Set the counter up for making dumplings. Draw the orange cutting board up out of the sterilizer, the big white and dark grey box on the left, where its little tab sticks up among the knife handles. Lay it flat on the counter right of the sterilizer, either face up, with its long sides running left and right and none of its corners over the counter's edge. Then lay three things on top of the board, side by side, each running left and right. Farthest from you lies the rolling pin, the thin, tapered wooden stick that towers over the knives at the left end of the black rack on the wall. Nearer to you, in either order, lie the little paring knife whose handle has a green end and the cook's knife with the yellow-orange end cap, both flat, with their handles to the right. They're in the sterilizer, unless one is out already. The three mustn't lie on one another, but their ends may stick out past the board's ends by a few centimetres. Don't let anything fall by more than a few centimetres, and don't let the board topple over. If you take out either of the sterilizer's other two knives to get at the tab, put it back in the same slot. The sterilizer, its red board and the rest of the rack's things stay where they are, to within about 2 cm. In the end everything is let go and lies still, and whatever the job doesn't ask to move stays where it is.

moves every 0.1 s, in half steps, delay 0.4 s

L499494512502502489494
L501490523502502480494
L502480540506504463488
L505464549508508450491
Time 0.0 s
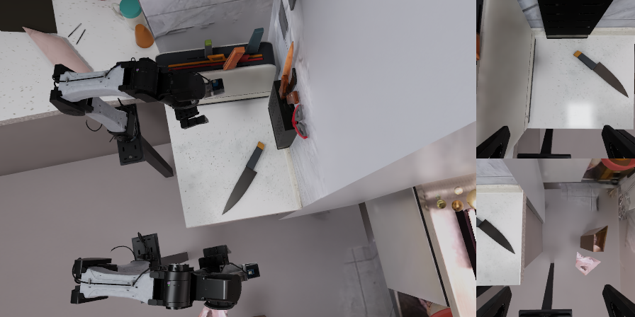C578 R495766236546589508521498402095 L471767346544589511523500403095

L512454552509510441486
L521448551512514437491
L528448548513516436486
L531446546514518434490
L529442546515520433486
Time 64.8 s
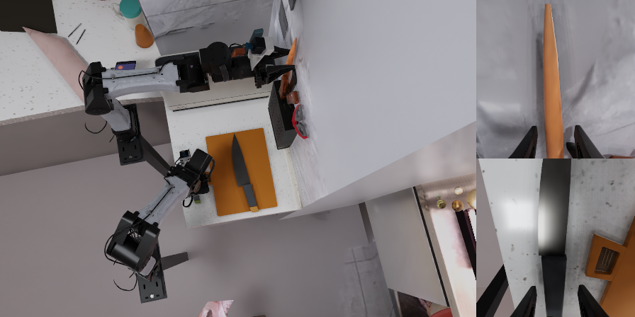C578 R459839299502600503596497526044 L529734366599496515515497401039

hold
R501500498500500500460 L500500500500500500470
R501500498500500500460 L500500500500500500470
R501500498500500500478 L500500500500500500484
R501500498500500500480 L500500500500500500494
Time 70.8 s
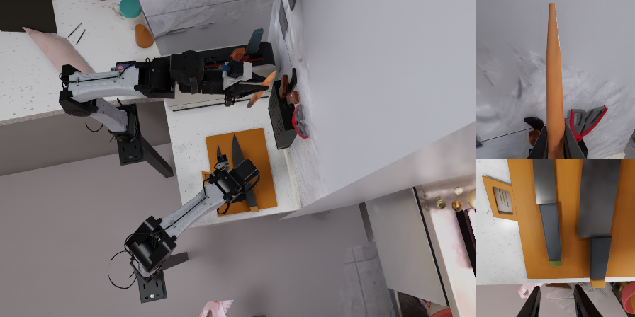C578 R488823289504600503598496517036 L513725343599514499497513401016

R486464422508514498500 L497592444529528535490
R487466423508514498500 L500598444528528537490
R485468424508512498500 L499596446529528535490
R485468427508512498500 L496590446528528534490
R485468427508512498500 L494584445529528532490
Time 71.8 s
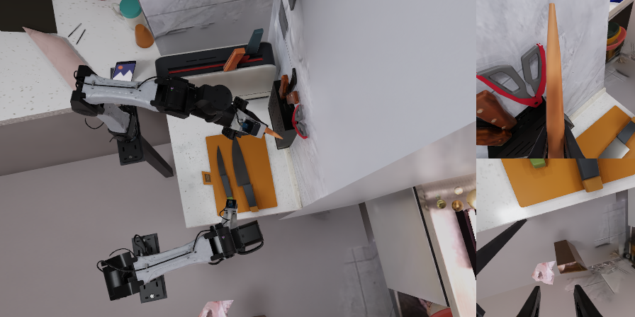C578 R492811255510599507599491490036 L513756323583552481459535415016

R488464433509510497500 L491572453527526531490
R494460435511510495500 L492574455527526531490
R498456436509510494500 L490578462527524531490
R497456437510510492500 L491580467528524529490
R495470465508502496500 L491580474528524529490
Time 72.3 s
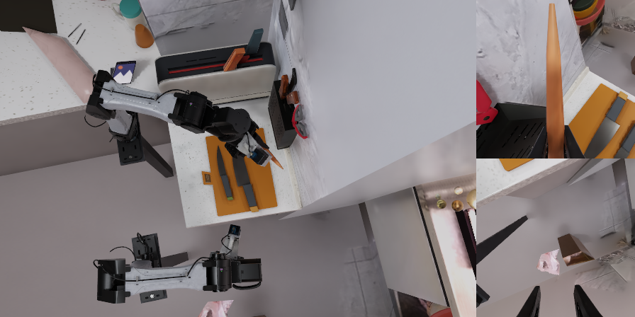C578 R491807238510599508597492477036 L515771313569569477440537429016

R492482490507498497500 L491582477527524528490
R493492510506494499500 L493582483527524528490
R495492514506494499500 L493584485525522527490
R498492513504496498500 L494584488525522527490
R496492512 L492584490524522529490
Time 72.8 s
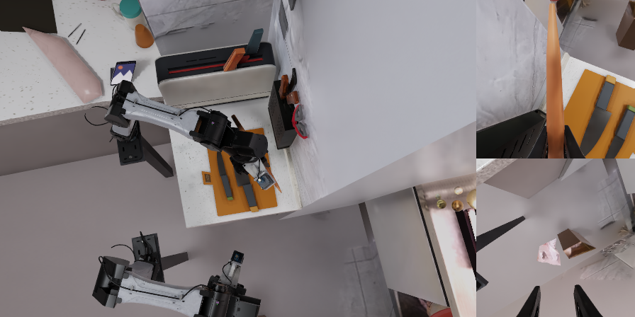C578 R491802224514599510594490468036 L515785306554582479425535443016

R498492511 L493584493522522528490
R499494509 L493584495522522528490
R499494504 L491586499522522528490
R501494503 L491586499525522527490
R500494500 L489586498523522526490
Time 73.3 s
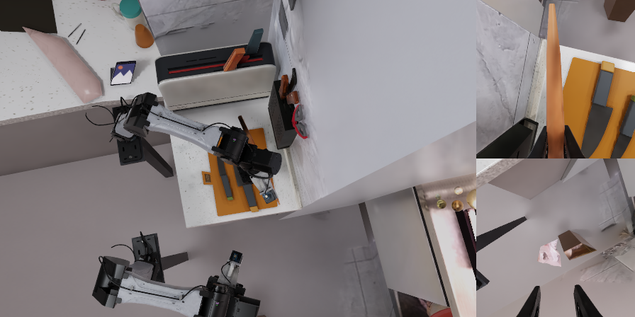C578 R491802225513598512595491470036 L518804302537592485413529459016

L487584498522520528490
L482558502517516521490
L481548504513512516490
L478540507510508514490
L479534505508506513490
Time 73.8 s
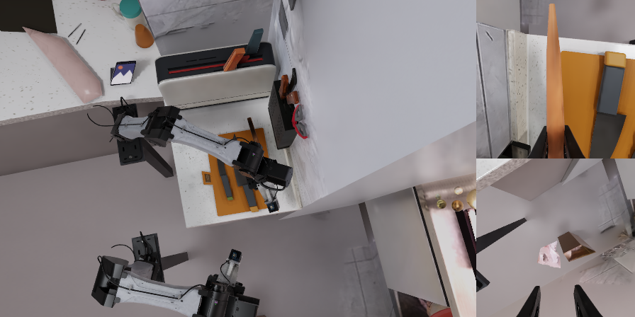C578 R491801226514598512595490470036 L520822300524597492406521472016

L479546505508504513490
L477552506508504513490
L477552506506504512490
L478542504506504512490
L481536504505504511490
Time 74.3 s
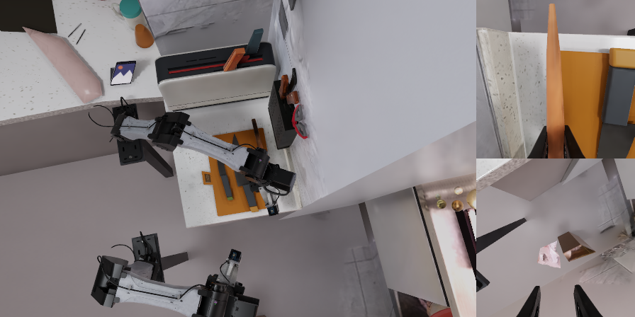C578 R491801226514598512595490470036 L521827300521598495405519477016

L482534502506504509490
L481536504505502511490
L478538504505502511490
L478538504505502511490
L477538506506502512490
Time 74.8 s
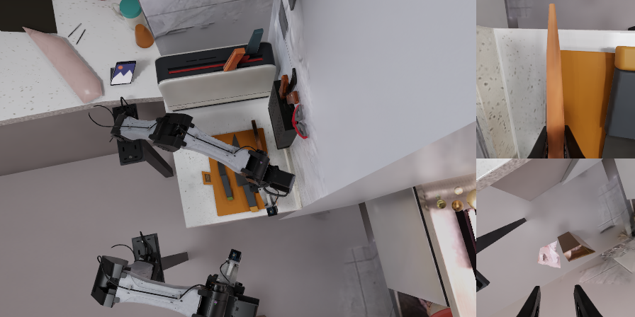C578 R491801226514598512595490470036 L521832301520598495404519477016

L478528504505502511490
L481522504505502511490
L478520504505502511490
L477520506506502512490
L477520506506502512490
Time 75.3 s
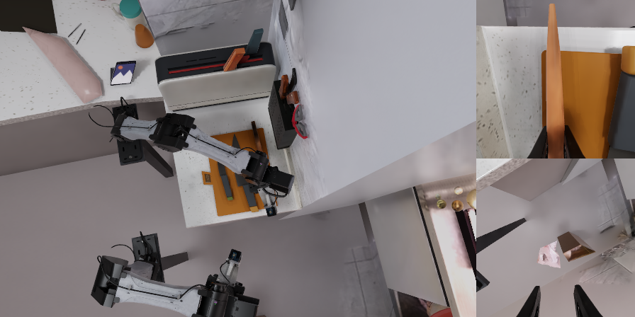C578 R491801226514598512595490470036 L521836301521598495404519477016

L475520505506502512490
L477518506506502512490
L479512505505502511490
L487506505503502507490
L493500503
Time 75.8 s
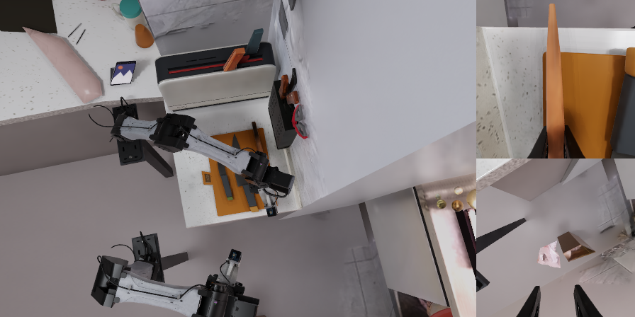C578 R491801226514598512595490470036 L520837300520598496404519477016

L499496502
hold
hold
hold
hold
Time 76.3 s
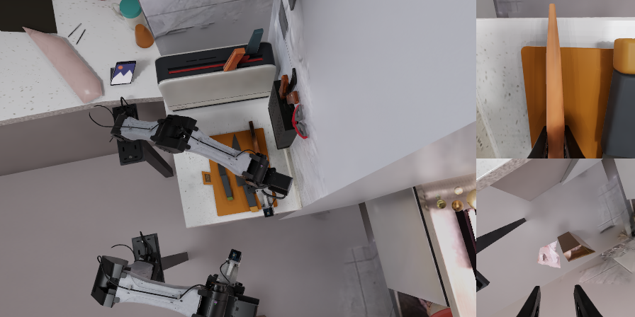C578 R491801226514598512595490470036 L518839301515599498403515479016

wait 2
L503496499
L503496499
L503496499
L503496499
L504494498
L504494498
L504494498
L504494498
L504494498
L503494499
L503494499
L504494498498500499529
L504492498498500499529
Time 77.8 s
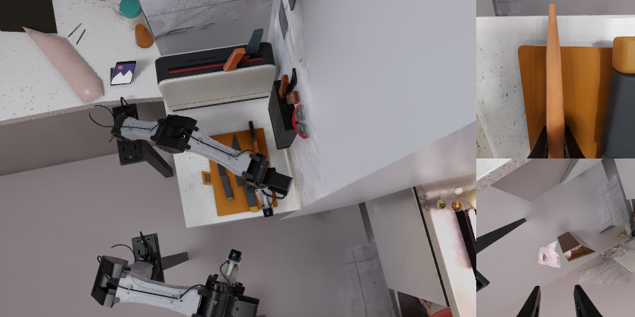C578 R491801226514598512595490470036 L517839301515599498403514479016

L506490499498500499522
L506490499
L506454499
L504422498
L494386498
L478368500
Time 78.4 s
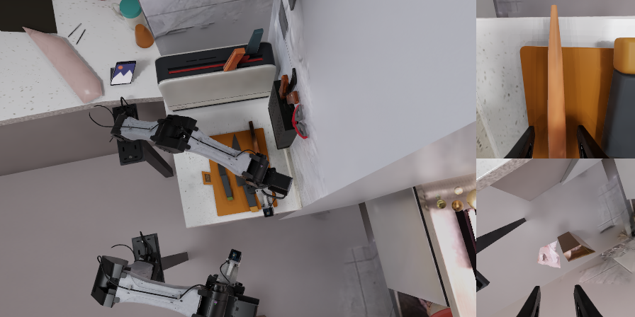C578 R491801226514598512595490470036 L518839301516599498403515479045

L451364500502500508500
L430362500504500512500
L434410503505498513500
L447454502504498512500
L461496507505496513500
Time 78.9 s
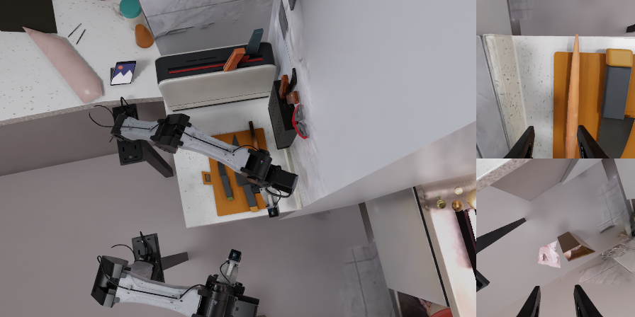C578 R491801226514598512595490470036 L521818300521598496404520479045

L474512509504496512500
L483510507503496509500
L487510505503496507500
L491508503501496506500
L494506501
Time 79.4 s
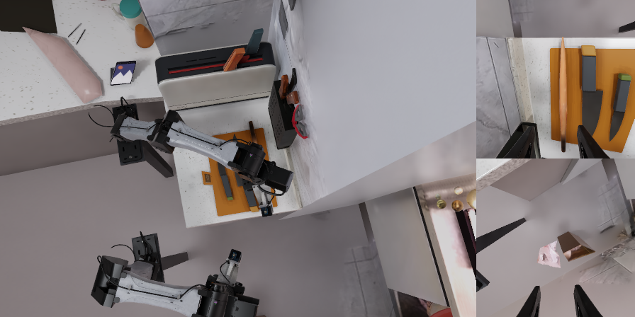C578 R491801226514598512595490470036 L515805299519598496404518480045

hold
hold
hold
hold
hold
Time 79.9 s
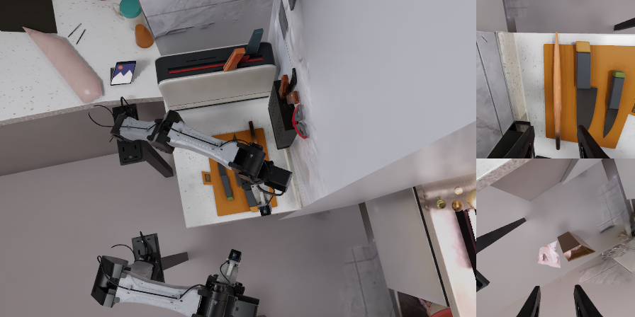C578 R491801226514598512595490470036 L513806300516599497403515479045

hold
hold
hold
hold
hold
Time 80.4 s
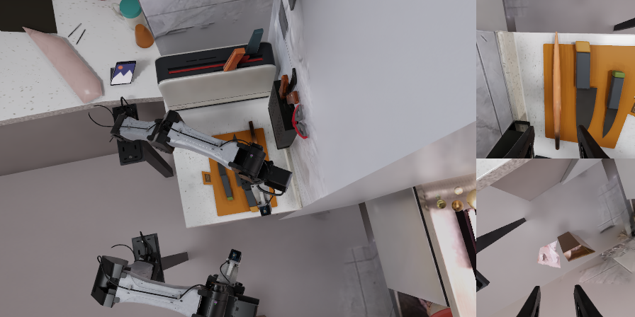C578 R491801226514598512595490470036 L513806300516599497403515478045

hold
hold
hold
hold
hold
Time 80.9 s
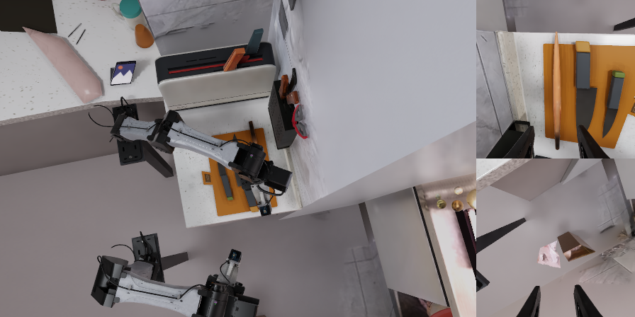C578 R491801226514598512595490470036 L513806300516599497403515478045

done
